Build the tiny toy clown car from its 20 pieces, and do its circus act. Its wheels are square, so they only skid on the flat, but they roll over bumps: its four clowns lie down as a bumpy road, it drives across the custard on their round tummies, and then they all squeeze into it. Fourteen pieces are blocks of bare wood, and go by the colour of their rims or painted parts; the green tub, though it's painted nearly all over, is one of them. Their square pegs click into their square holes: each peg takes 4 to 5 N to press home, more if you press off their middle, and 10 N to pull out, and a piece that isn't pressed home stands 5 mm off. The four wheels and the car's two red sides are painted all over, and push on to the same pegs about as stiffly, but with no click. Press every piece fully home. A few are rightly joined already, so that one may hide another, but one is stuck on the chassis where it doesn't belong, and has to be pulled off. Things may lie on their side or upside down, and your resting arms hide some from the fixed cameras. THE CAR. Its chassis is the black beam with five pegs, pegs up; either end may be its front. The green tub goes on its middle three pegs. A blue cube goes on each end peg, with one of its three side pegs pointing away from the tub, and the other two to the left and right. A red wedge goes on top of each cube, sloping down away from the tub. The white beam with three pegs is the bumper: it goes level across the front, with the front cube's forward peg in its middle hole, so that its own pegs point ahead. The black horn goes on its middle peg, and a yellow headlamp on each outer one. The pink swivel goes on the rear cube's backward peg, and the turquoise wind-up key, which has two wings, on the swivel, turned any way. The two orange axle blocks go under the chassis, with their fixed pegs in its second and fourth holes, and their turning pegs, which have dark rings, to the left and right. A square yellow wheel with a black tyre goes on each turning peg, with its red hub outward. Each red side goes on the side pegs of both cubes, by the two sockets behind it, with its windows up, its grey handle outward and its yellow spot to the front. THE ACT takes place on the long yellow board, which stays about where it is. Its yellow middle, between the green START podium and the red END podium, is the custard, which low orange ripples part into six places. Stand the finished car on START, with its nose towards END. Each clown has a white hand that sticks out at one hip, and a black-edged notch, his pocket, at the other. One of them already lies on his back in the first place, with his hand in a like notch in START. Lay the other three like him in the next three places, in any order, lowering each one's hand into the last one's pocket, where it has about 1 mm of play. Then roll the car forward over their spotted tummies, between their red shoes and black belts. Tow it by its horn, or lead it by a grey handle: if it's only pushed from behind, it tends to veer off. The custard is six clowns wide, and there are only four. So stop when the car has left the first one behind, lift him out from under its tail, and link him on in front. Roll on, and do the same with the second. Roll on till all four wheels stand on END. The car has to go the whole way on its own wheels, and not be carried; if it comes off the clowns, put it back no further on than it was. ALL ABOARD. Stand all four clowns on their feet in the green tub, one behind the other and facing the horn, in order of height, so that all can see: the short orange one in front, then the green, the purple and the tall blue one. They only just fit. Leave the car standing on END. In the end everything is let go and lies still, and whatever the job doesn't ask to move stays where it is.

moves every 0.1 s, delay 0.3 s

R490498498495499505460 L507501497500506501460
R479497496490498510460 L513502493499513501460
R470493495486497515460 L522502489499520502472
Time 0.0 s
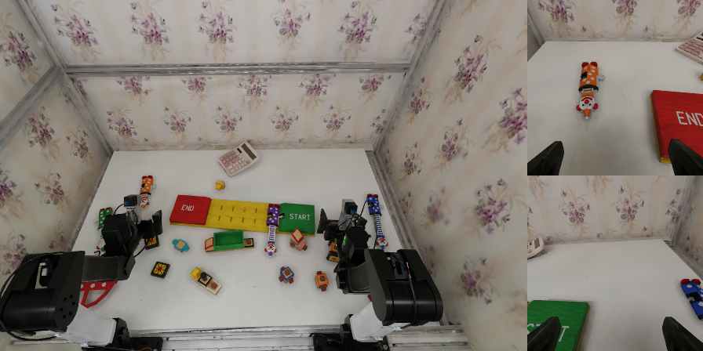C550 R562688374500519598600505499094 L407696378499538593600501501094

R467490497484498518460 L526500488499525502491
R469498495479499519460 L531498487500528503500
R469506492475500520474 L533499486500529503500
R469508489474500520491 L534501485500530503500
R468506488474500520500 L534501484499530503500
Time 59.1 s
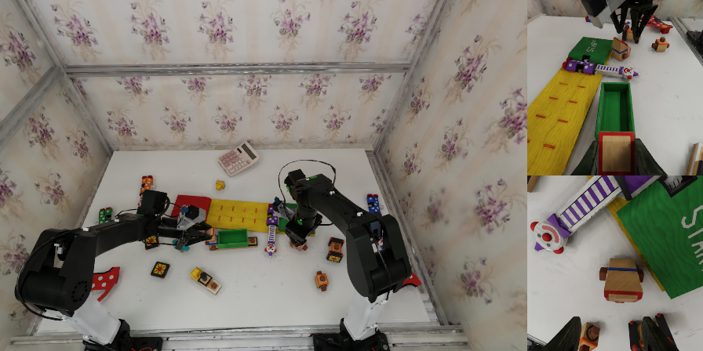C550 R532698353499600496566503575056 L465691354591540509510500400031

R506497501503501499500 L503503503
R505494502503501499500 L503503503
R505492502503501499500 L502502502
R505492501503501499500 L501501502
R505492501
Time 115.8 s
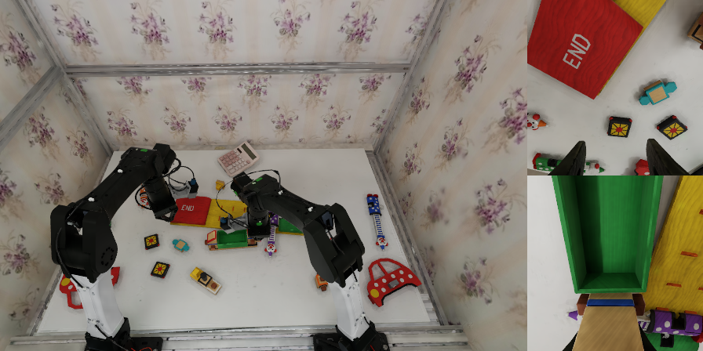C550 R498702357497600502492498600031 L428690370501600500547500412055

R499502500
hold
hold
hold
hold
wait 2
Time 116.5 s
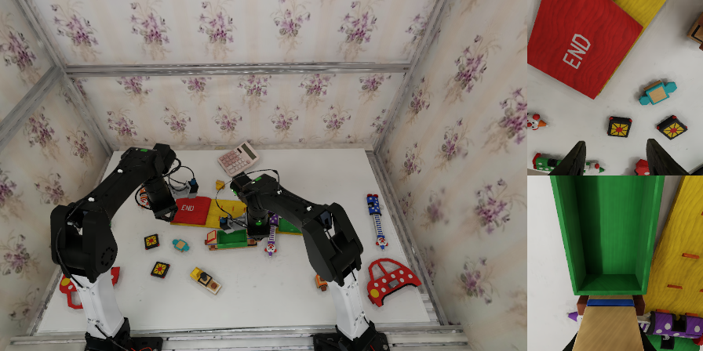C550 R498702357498600501492499600031 L428690370501600500547500412055

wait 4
R500503500499500499490
R501506499
R501508498498500498490
R502509498
R502510498498500498490
R503510498498500498490
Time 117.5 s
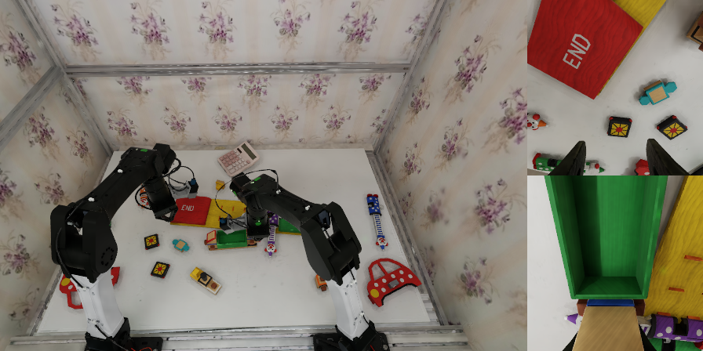C550 R498704357499600500492500600031 L428690370501600500547500412055

R503511497497500498490
R503511497497500497490
R503511497497500497490
R503511497497500498490
R506514495497500497490
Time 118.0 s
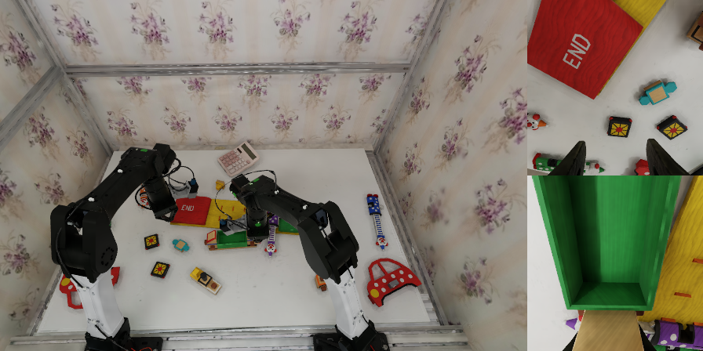C550 R498705357500600499491501600031 L428690370501600500547500412055

R509518492496500495490
R510522490496500494490
R513524489495500494490
R514524488495500493490
R514525488495500493490
R516527486494500492490
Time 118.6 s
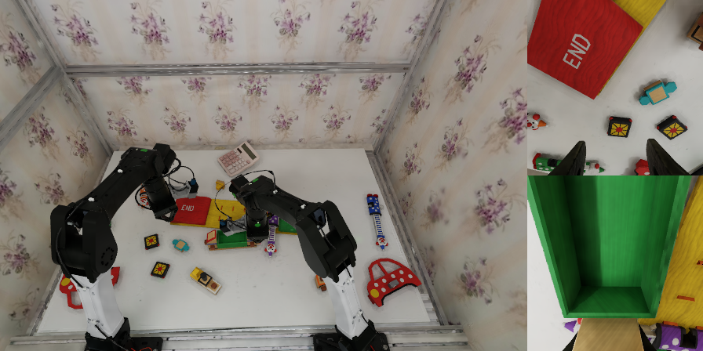C550 R498706357500600497491503600031 L428690370501600500547500412055

R518529486494501492490
R519531484493500491490
R520533484493500490490
R519533484492500490490
R519533484492500490490
R519533484492500490490
R519533484492500490490
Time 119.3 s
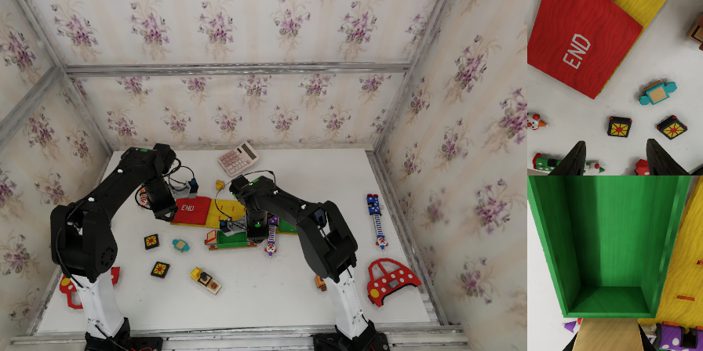C550 R498707356500600498491502600031 L428690370501600500547500412055

R519533484492500490490
R519533484492500490490
R519533484492500490490
R519533484492500490490
R515524488494500493490
R511516492496500495490
R507508495497500497490
R502500498499500499490
R502500498499500499526
R502500498499500499526
R502501498499500499522
R503501497
R502501497
R502501497
R503488497
R503476498
R497459497
R492448495
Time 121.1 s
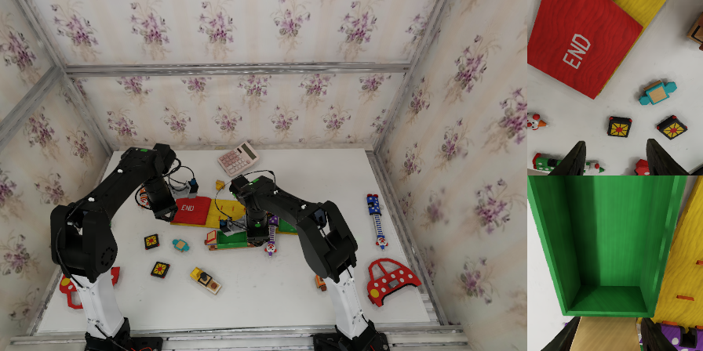C550 R498706356500600498491502600055 L428690370501600500547500412055

R482458490499500498521
R473476484498500497521
R469495480496501495511
R482505483495502494500
R486507489497504495500
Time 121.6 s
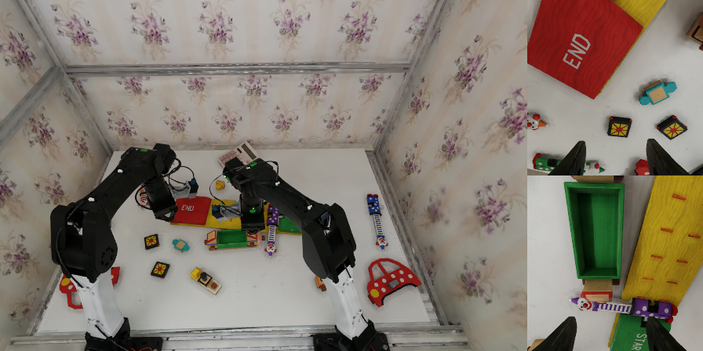C550 R492689359496600503490497599070 L428690370501600500547500412055

R489506492498504496500
R485506496500504498500
R488506496500504498500
R494510495500503498500
R500512498500503498500
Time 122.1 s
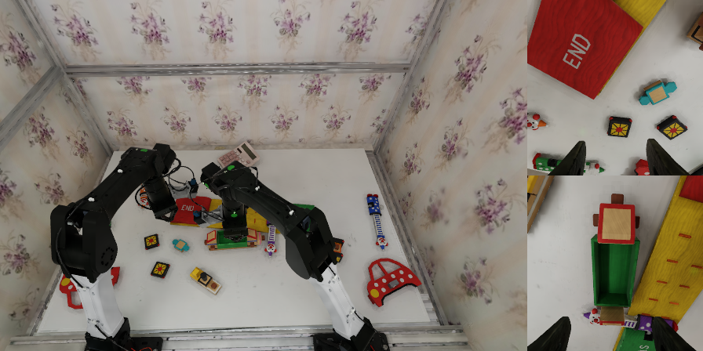C550 R481689355498600500488500599075 L428690370501600500547500412055

R502513500500503498500
R502514500500503498500
R501511501501503499500
R502512501500503498500
R502513501500503498500
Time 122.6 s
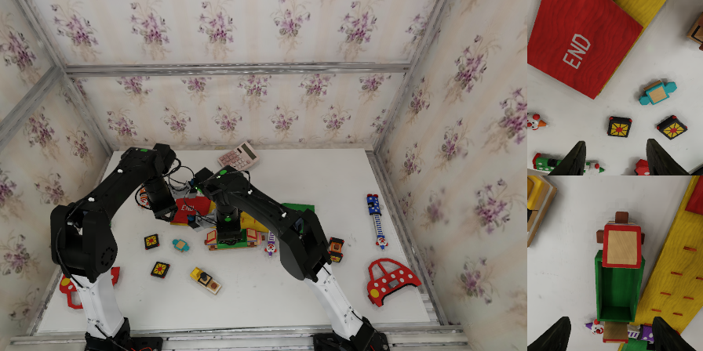C550 R477692353499600499488501599075 L428690370501600500547500412055

R502514501
R503514500
R503512500
R503509501
R503507501
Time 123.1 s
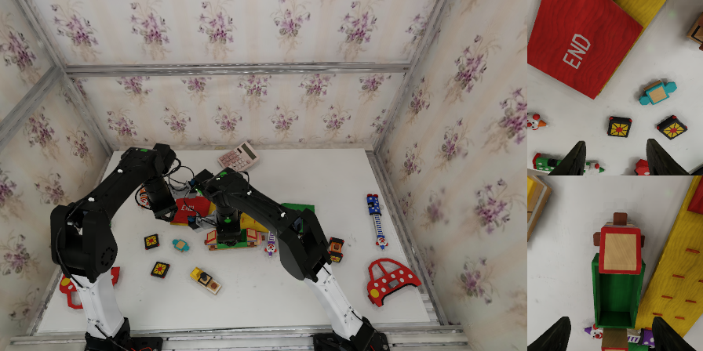C550 R477695353499600499488501599075 L428690370501600500547500412055

R503507500
R503507499
R503507500
R503507500
R503507500
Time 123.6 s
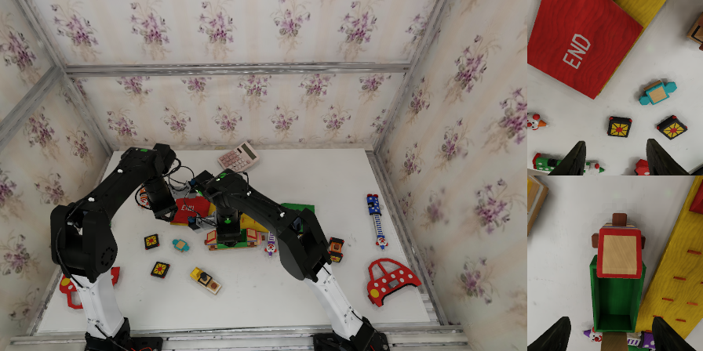C550 R477695353499600499488501599075 L428690370501600500547500412055

R503507500
R503507500
R503507500
R503507500
R504507500
R504507500
R503507500
R503505500
R503505500
R503505500
R503505500
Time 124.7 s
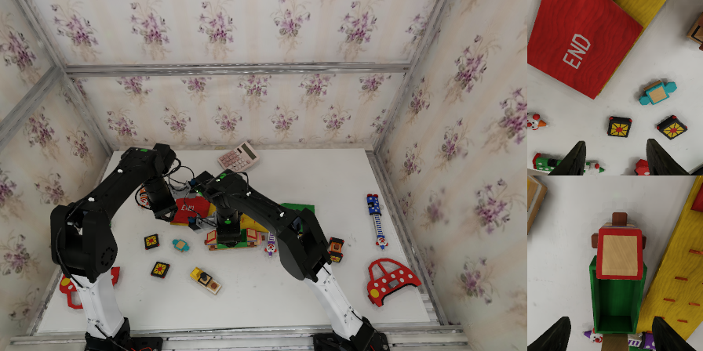C550 R477696353499600499489501599075 L428690370501600500547500412055

R503505500
R503505500
R503505500
R503505500
R503505500
R503504500
R502503500
R501501501
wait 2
R501507504
R501512507501501501500
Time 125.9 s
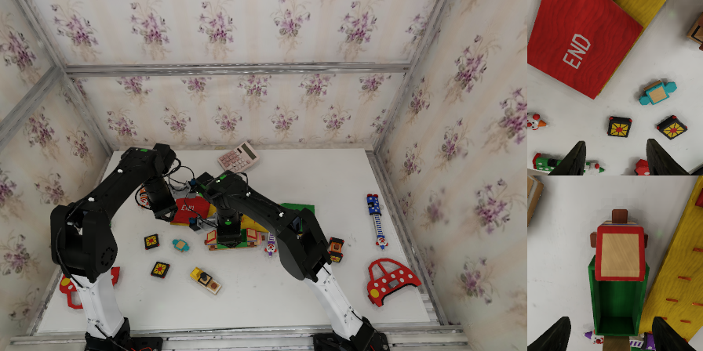C550 R478697353500600499490501600075 L428690370501600500547500412055

R500518506
R500520505
R499516506
R499514506
R499511506
R500509505
R500505505
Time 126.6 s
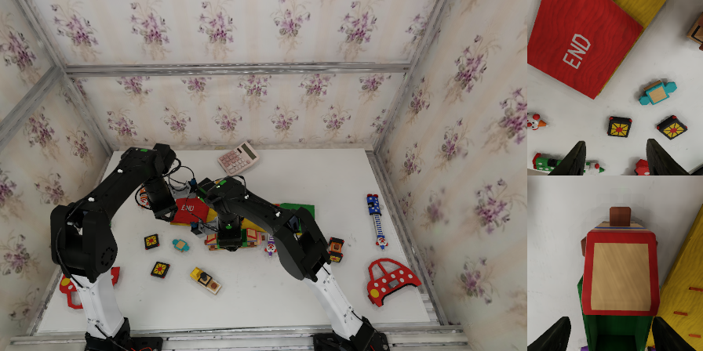C550 R478704353501600499491501600075 L428690370501600500547500412055

R501503504
R501501504
R502501503
R502501503500501500460
R503501503500501500460
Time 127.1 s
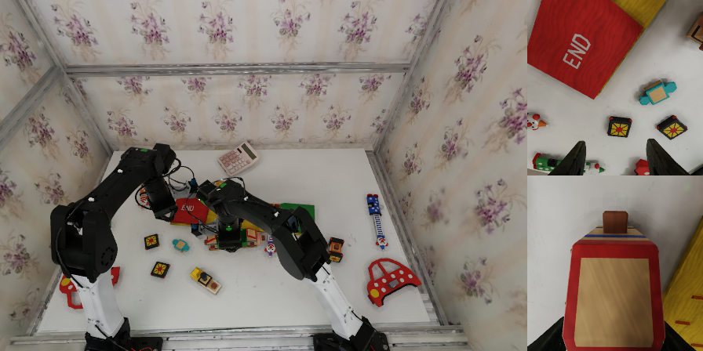C550 R477707354500600500491500600075 L428690370501600500547500412055

R503501502500501500460
R503501502499501500460
R503501502499501500460
R503500502499501500460
R503501502
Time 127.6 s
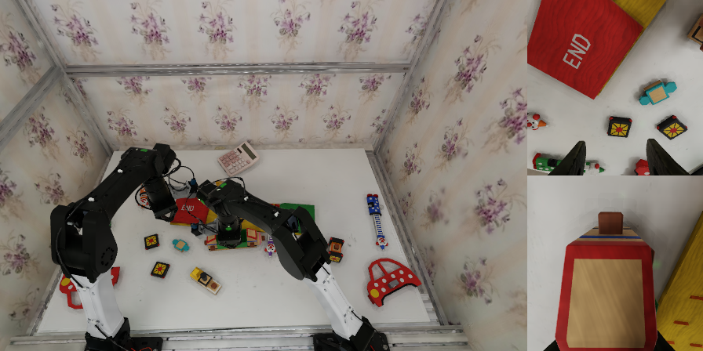C550 R477707354499600500491500600052 L428690370501600500547500412055

R503501502
R503501502
R503501502
R503498502
R503496502
R503483501
R503470501
R513463496500500500490
R523459489
R529463485
R534459482501498502490 L512501498501502496500
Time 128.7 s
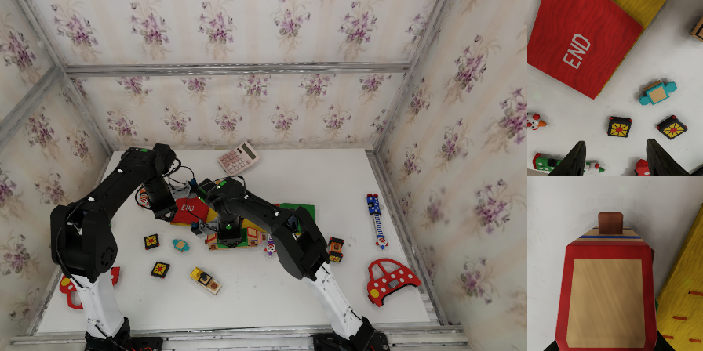C550 R477703355500600499491501600052 L428690370501600500547500412055

R534459483503497504490 L523502496502505493500
R537463481504496504490 L533503494503507489500
R525470488504497504490 L529500495504506490500
R524472490505496505490 L533498496505507488500
R526475489505496505490 L536498497506507486500
